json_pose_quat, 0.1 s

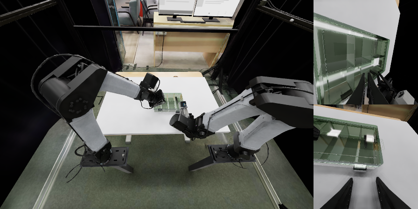R 222 -91 17, 82 0 -58, 8 -99 10, 53. L 294 12 63, 26 -64 -72, 8 -73 68, 8. Camera -109 81 571, 60 -4 -80, -3 -100 2
{"right": {"position": [0.222, -0.091, 0.017], "rotation": [0.028, 0.887, 0.058, 0.458], "gripper": 0.053}, "left": {"position": [0.294, 0.012, 0.063], "rotation": [0.356, 0.924, 0.086, 0.109], "gripper": 0.008}}

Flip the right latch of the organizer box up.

{"right": {"position": [0.230, -0.078, 0.023], "rotation": [-0.010, 0.882, 0.037, 0.469], "gripper": 0.054}, "left": {"position": [0.282, 0.024, 0.039], "rotation": [0.322, 0.938, 0.097, 0.083]}}
